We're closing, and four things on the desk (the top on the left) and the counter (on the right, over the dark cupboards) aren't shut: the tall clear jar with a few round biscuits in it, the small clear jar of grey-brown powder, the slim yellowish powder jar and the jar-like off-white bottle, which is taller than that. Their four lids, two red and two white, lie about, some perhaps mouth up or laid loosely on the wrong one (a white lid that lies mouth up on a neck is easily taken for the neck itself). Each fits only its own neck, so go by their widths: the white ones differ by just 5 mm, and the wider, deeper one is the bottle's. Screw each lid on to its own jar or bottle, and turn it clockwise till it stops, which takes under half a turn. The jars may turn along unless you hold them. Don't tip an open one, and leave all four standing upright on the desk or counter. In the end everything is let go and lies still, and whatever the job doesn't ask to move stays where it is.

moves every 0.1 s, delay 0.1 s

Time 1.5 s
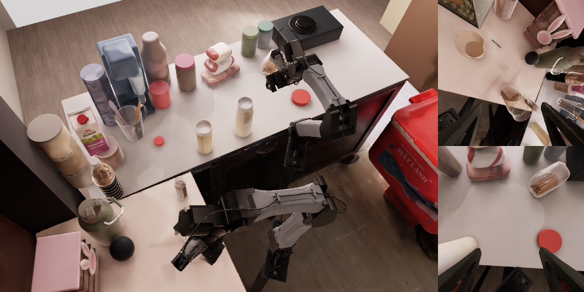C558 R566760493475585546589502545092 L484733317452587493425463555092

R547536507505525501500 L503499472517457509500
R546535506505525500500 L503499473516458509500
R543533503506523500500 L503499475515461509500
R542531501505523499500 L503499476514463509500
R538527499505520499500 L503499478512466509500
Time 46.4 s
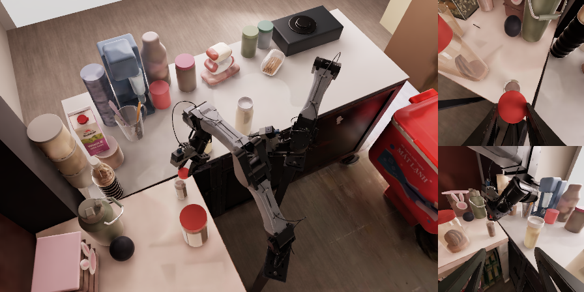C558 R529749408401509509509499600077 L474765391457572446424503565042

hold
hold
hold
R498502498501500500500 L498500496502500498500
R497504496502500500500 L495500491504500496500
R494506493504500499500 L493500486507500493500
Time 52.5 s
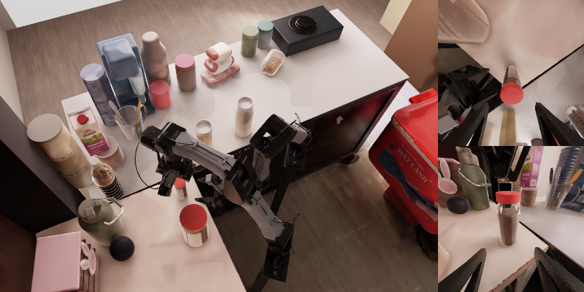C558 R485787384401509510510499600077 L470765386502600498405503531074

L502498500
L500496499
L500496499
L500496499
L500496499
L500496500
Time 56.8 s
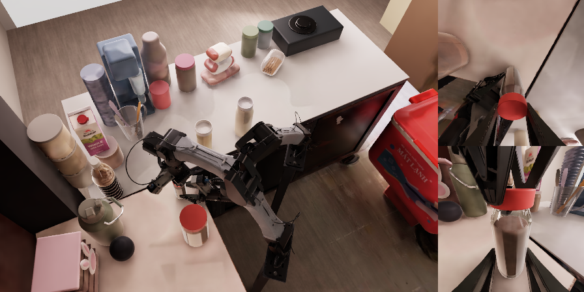C558 R470789385401501510510499599046 L470772386501600500432500574041

R500497499 L503510499499504498490
R500497499 L504510499498503497490
R500497499 L504510499498502497490
R500497499 L503510499499502498490
R500497499 L503509499499502498490
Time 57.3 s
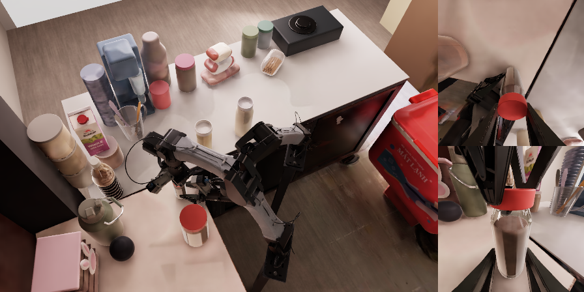C558 R470789385401501510510498599046 L470772386500600500435500576041

R500497499 L504509499498501497490
R500497499 L503509500498501497490
R500497499 L503509500498501497490
R500497499 L503509499498501497490
R500497499 L503509499498500497490
R499497499 L503509499498500497490
R499497499 L503509499498512497490
R499498499 L502509498498524498490
R499498500 L502509499498543498490
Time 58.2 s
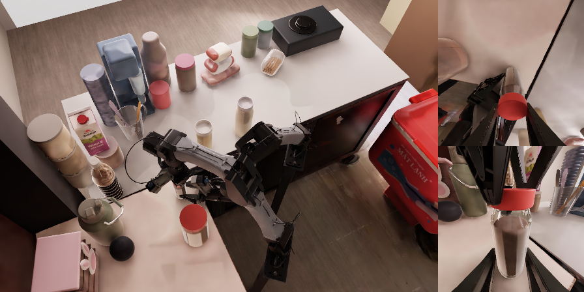C558 R470789385401501510510498599046 L470772386500600501439500579041

R499498500 L503509499498557498490
R500498499 L502509499498565498490
R500498499 L502509499498568498490
R500498499 L502509499498569498490
L503509499497569498490
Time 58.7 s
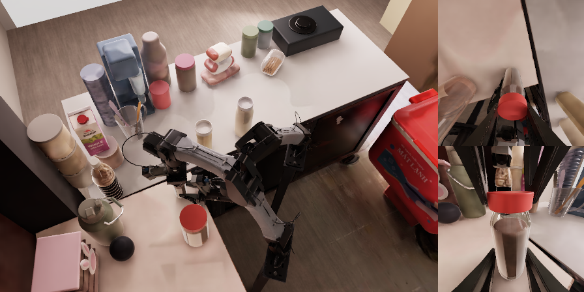C558 R469788386401500512512499599046 L470772386500600501500499600041

R501502497 L502509499497569498490
R501503497500497499500 L502509498497568498490
R501503498500497498500 L501509498497567498490
R501503499 L501509499498566498490
R502503500 L501509500498559498490
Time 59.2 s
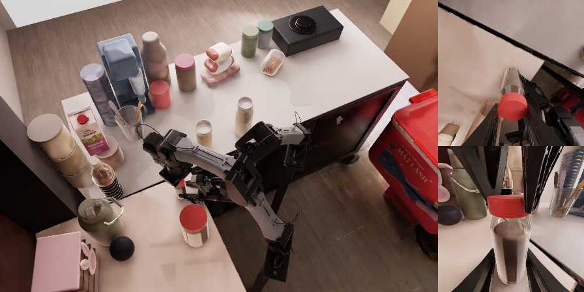C558 R469788385401499510510500599046 L470772385500600499570501571041

R502503501 L502509501498553498490
R502504502 L503509501499538497490
R502504502 L504509502499524497490
R502504503 L505509503499514497490
R502504503 L505509503499510496490
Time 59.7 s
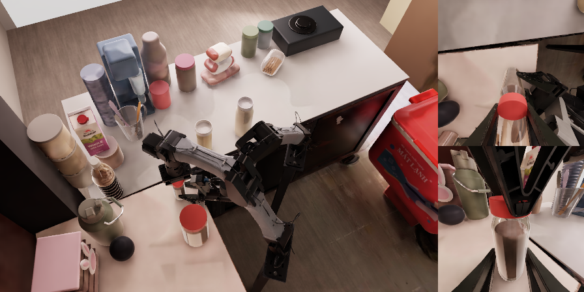C558 R469787384400500509509501600046 L469772385499600499595502533041

R502504503 L505509502499508496490
R502504503 L505509503499507497490
R502504503 L505509503499506496490
R501504503 L505509502499505496490
R501504503 L505509502499505497490
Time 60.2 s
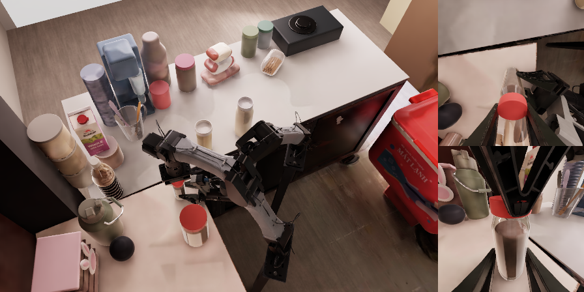C558 R469787384400500508508501600046 L469772385499600499596501529041

R501504502 L505509502499504497490
R501503502 L505509502499503497490
R501503502 L505509502499503497490
R501503502 L505508502499502497490
R501503502 L505508502499502497490
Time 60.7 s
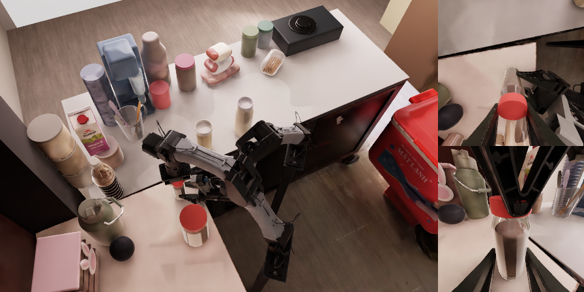C558 R469787384400500508508500600046 L469772385499600499596501527041

R500503501 L505508502499502497490
R500503501 L505508502499502497490
R500503501 L505508502499502497490
R500503501 L505508502499502497490
R500503501 L505508502499502497490
R500503501 L505508502499502497490
R500503501 L505508502499502497490
R500503501 L505508502499502497490
R501502501 L505508502499502497490
R500502501501501500530 L503505501499502497506
R500502501501501500530 L501501500499502497500
R501500500499501501516 L500501500499501497500
R502499499
R505498499497500500500 L500502500500499498514
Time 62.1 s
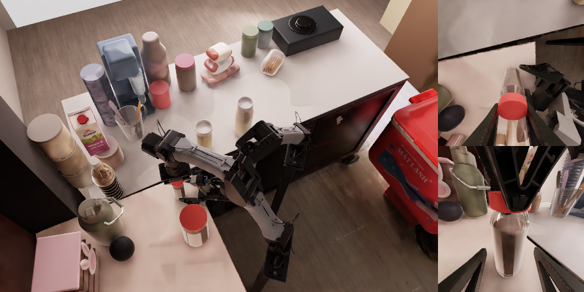C558 R470789385400501509509497600076 L469772385500600499597501524042

R509496499 L500502500500499498514
R515493497496499499500 L499500501501498499509
R521489494496499498500 L498491502502498502500
R527486492496499497500 L497483503502498503500
R530483492495499498500 L497479502502499504500
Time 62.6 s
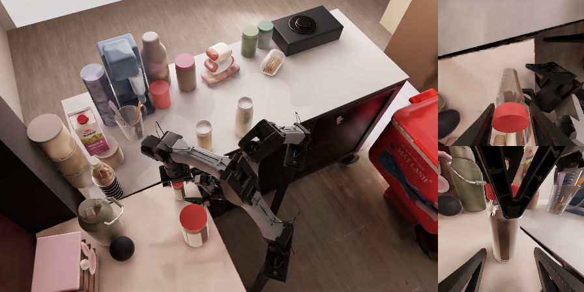C558 R475790386401506510510495599076 L470776384505600496597496523055

R528472497496499499517 L495473503503499504500
R525461502497499500517 L496470502502499503500
R519445509496499503508 L494459504505498507537
R516437513497498505500 L493455506507498510537
R514434519498497506500 L495454507508498512517
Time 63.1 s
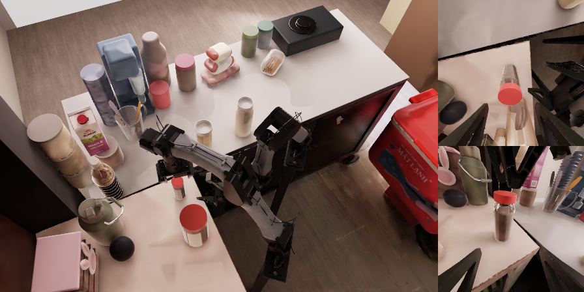C558 R487783388401513509507488599092 L470765385502600499597498523083

R512434523500496506500 L496449509510498514500
R509434529500495507500 L499447509512497515500
R506433534500495508500 L502442510514497515500
R505436539500495509500 L505444513514498515500
R504438541499495510500 L505449517515499514500
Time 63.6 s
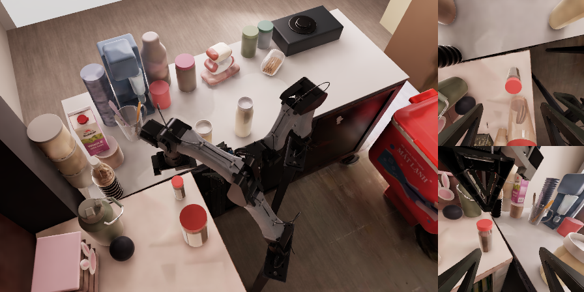C558 R492760402401509509508484598092 L468753387491599508596507526091

R503443546499497510500 L508456520514499512500
R503447549498498510500 L511461522514499510500
R503451553497499510500 L514465524514500509500
R503454555496500510500 L517470525514500507500
R504459556496500509500 L520477525513501505500
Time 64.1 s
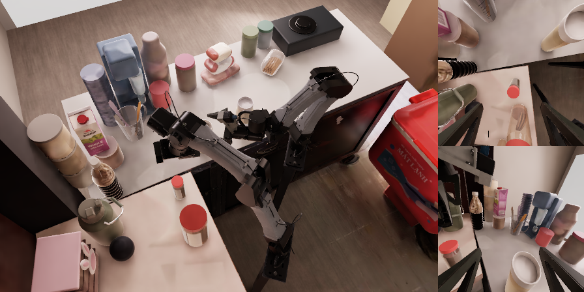C558 R494742428401500517517484597092 L470742396479595523595515527091

R504462556495501507500 L521481526512501503500
R506464557493501507500 L523485527512501501500
R506460557491501508500 L523486528512501501500
R507456556489502509500 L524488528512502500500
R508456555488502509500 L525490529512502500500
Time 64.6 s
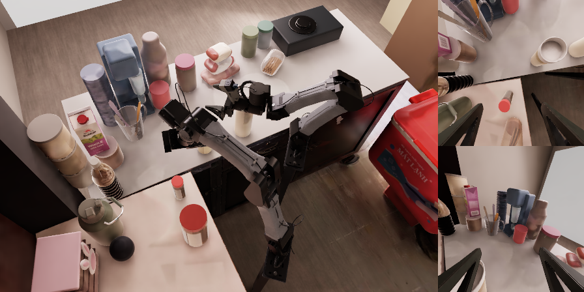C558 R497737460405504532532488594092 L475740407478591536596513525091

R511460554487501509500 L525493528511502499500
R512462554486501509500 L526495528510502498500
R513466551485501508500 L525498527509502498500
R511471548485500507500 L524500527509502497500
R512473544485500507500 L523503525508502497500
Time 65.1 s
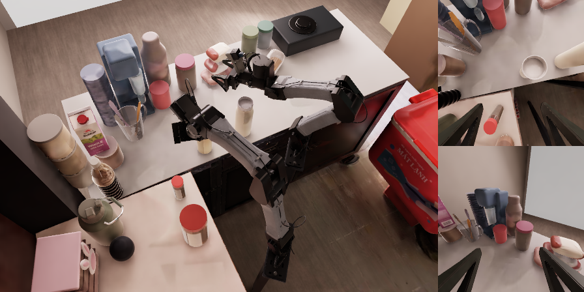C558 R504733489412511546546504588092 L483744420483587546597508522091

R511474542485500508500 L522505524507502497500
R511474536486499508500 L521510523505502497500
R510475533487499509500 L519514522504502496500
R507475524490498509500 L515523520501501495500
R505476519492497508500 L512532519498501495500
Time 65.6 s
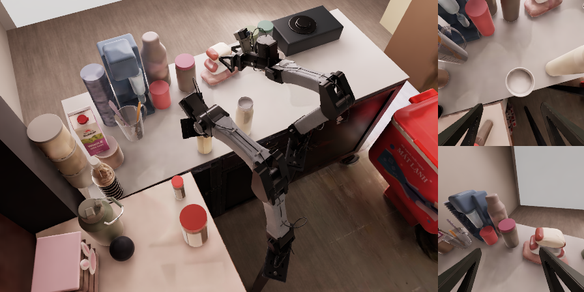C558 R512733509416520551554522581092 L489751430488585551598503518091

R501476509496496507500 L508528513498501496500
R498475502499496507500 L506520506498500496500
R496475497500496507500 L503507502
R496475498501497506500 L502500503
R497475498501498506500 L502500502
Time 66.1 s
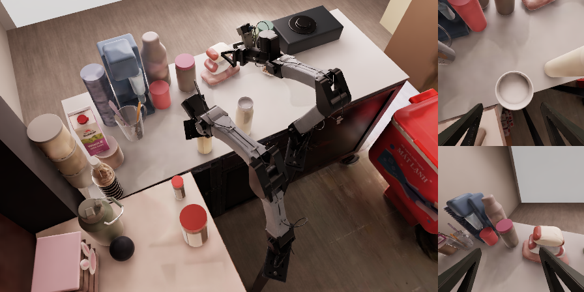C558 R513733513416522549554528580092 L491758433492587549599499517091

R497476499502498506500 L502500502
R498481499501498505500 L502500502
R499487499501499503500 L502501502
R500491499 L502501501
R501495499 L502501501
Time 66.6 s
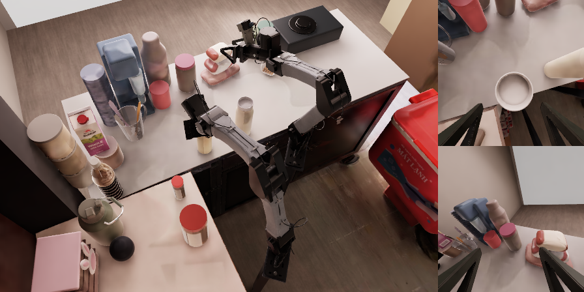C558 R512728513414518548551530581092 L492758434492586550598499518091

R501497499
R501497499
R501497499
R501497499
R501498500
hold
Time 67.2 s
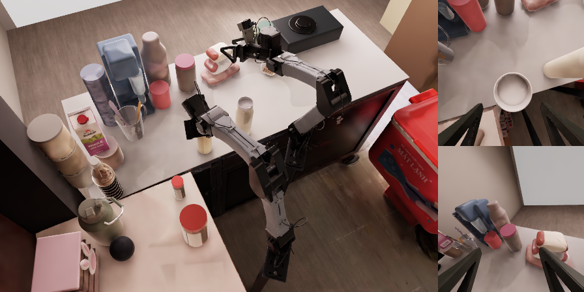C558 R513727512414517548551530581092 L492759434492586550598499518091

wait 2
L501501503
L503502507
L502505511
L500509512
L497513510
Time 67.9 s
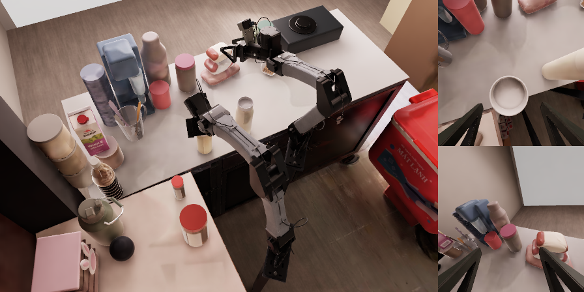C558 R513726512414517548551530581092 L494759436493586551599498516091

L495512508
L494511504
L495513501
L495513500
L495512499497499500500
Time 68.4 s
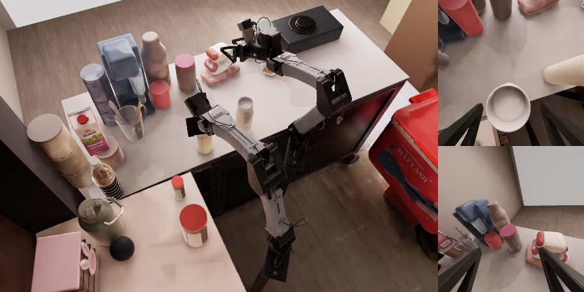C558 R513726512414517548551530581092 L493762439493585552599498516091

L495509499498499500495
L495507499498499501495
L495506499498499501492
L496506498498499501494
L496506498498499501492
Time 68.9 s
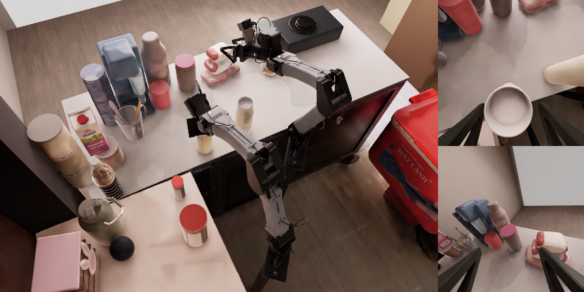C558 R513726512414517548551530581092 L493763439493585551599498516083

L496506498498499501492
L496505498498499501492
L497504499499499500492
L498499499499499500492
L499494500500500500492
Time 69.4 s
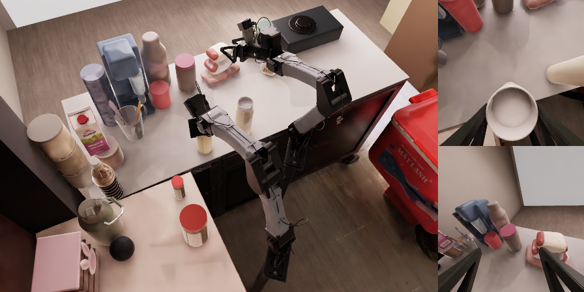C558 R513726512414517548551530581092 L492765439492586550599499517069

L499486500500500500492
L498477500500500500495
L491447499508499505495
L484419498516499510506
L474422490517498511500
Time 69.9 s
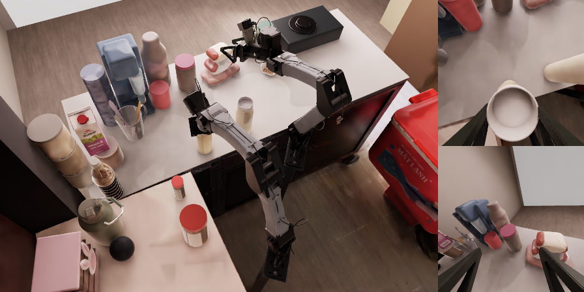C558 R513726512414517548551530581092 L492761439493587549598498517067

L465427480517497511500
L457454474513497508500
L454478473509498506500
L456505475505499503500
L457528478502500500500
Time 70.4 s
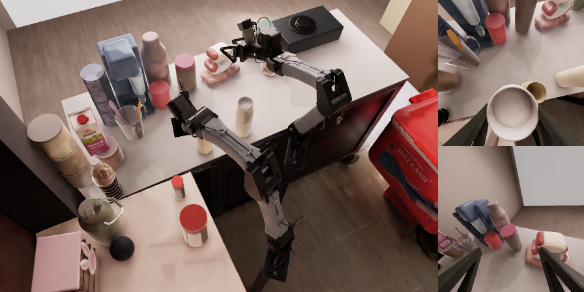C558 R513726512414517548551530581092 L475748431481579558597504525067

L466557483498502495500
L474577485495503492500
L487581492494505492500
L495576498495507494500
L506566507495508496500
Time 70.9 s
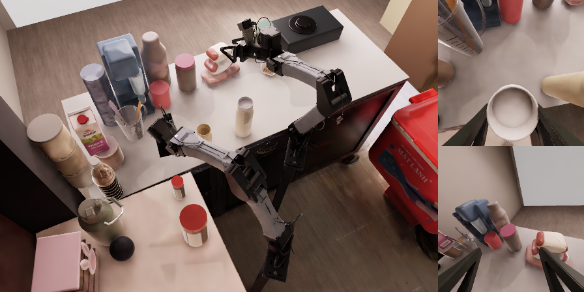C558 R513726512414517548551530581092 L462775425486583553597500526067

L514560512495509497500
L512542509497507499500
L510528507499505500500
L505514503500503500500
L501509501
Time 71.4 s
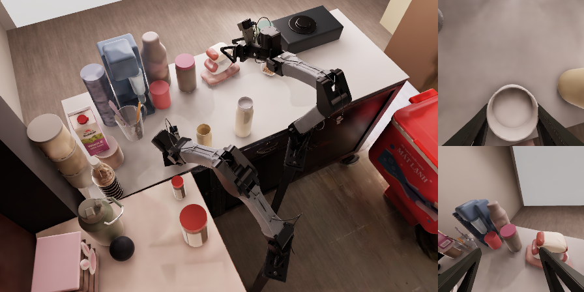C558 R513726512414517548551530581092 L465796427492586550598498519067

L501507501
L501506500
L502504500
hold
hold
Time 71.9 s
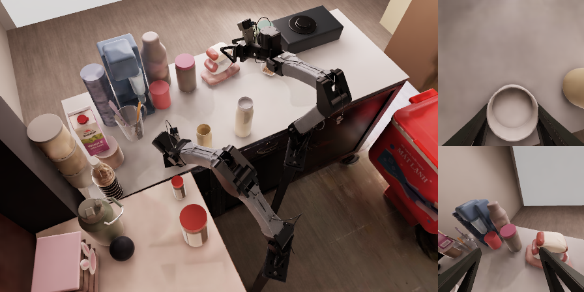C558 R513726512414517548551530581092 L465798427492587549598498519067

hold
L501501501501501500521
L501501500501501500521
L502501500500501500511
L502501499
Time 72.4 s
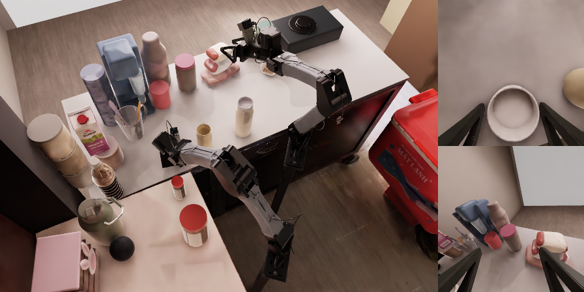C558 R513726512414517548551530581092 L465799427492586550598499518086

L502497499
L502493500
L501483500
L501473500
L488446491506497500506
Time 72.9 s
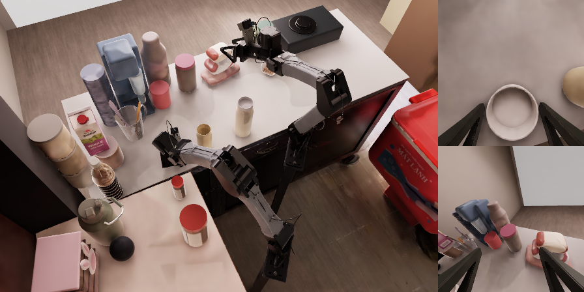C558 R513726512414517548551530581092 L466798426493587549599498517086

L473421483512494502506
L473403485517495505500
L475389491520496508500
L497391504519500508500
L515401513517504507500
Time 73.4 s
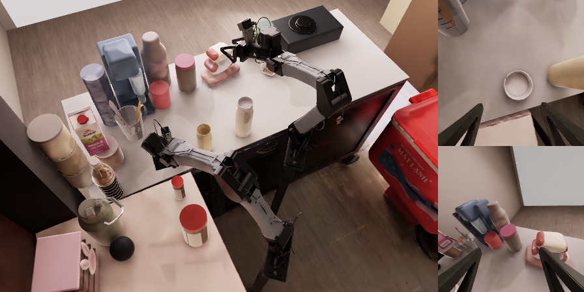C558 R513726512414517548551530581092 L462781419496584554597491522091

L532414520515507504500
L542420526513509504500
L552425533512511504500
L558427535512512504500
L563432536511513505500
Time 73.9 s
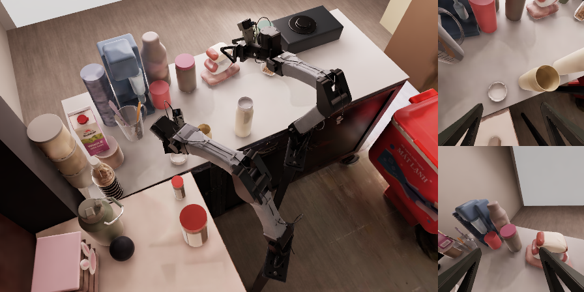C558 R513726512414517548551530581092 L477761426503579562599488510091

L565437535511514505500
L566445535510514505500
L567451534510514504500
L566459532509514504500
L564465531508514505500
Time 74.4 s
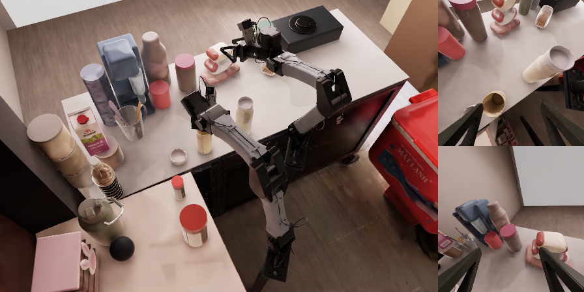C558 R513726512414517548551530581092 L504750441516575564599490488091

L557473529507513505500
L551480527506511506500
L539491526504508506500
L530502525502507506500
L515503516501503505500
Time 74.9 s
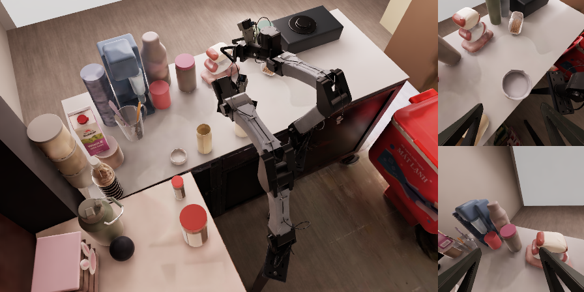C558 R513726512414517548551530581092 L528748454526573563594495467091

L503501509501500503500
L496494504502498503500
L497492502502498502500
L497492502
L498492502
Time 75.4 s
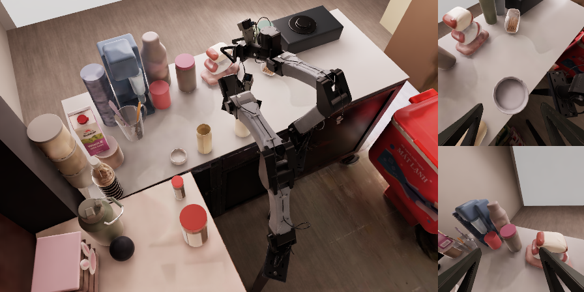C558 R513726512414517548551530581092 L531751456526574562594497465091

L498492502
L499492502
L500492501
L500492501
L500492501
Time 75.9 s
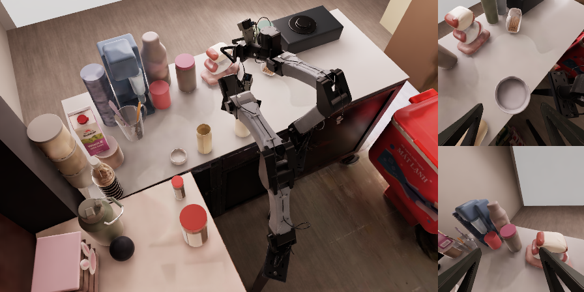C558 R513726512414517548551530581092 L530751456524575562594497466091

L500492501
L500493501
L500494500
L501496500
L501496500
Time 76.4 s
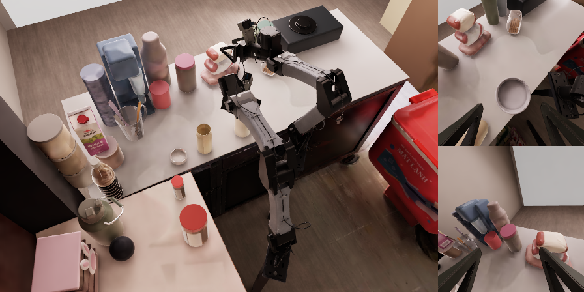C558 R513726512414517548551530581092 L530750457524574563594498466091

L501496500
L501497500
L501497499
L501498499
L501498499
L501498499
L501498499
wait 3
